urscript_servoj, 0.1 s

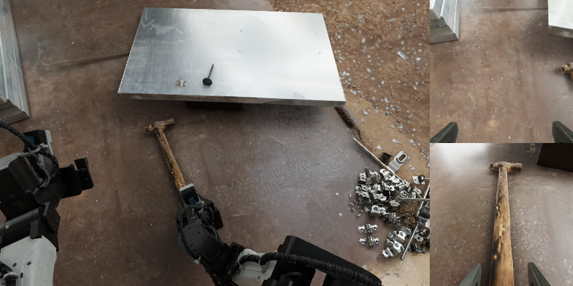R joints 59 112 37 43 32 18, 293 85 38, 82 34 -46, 38 -92 0, 49. L joints 25 73 50 -19 11 9, 347 358 168, 74 14 -66, 19 -98 1, 93. Camera 76 31 813, 44 -2 -90, -3 -100 0
servoj([1.0339, 1.9496, 0.6395, 0.7444, 0.5600, 0.3215]) # right
rq_move(123) # right
servoj([0.4389, 1.2704, 0.8754, -0.3392, 0.1847, 0.1592]) # left
rq_move(2) # left

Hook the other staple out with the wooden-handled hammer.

servoj([0.9724, 1.7146, 0.7186, 0.3112, 0.4799, 0.3447]) # right
rq_move(119) # right
rq_move(0) # left
